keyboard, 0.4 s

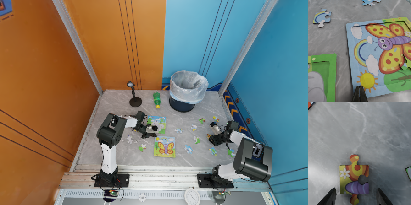R 422 876 381, -14 92 36, 94 0 35, 52. L 3 878 405, 79 59 -19, -24 0 -97, 0. Camera 897, 0 77 64, 100 1 0

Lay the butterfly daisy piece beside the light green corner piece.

-
